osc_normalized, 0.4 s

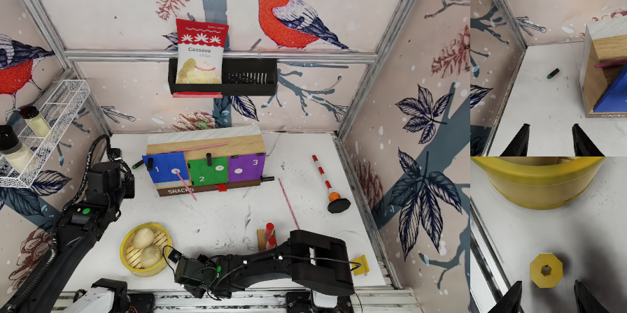R 87 91 35, 28 46 -84, 86 -50 2, 52. L 323 315 243, 82 24 -53, 15 -97 -21, 41. Camera -116 -31 883, 63 -2 -77, -1 -100 2

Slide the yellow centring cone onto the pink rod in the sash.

[0.014, 0.031, -0.047, 0.007, 0.006, 0.001, -0.15, 0.000, 0.000, 0.000, 0.000, 0.000, 0.000, 0.06]
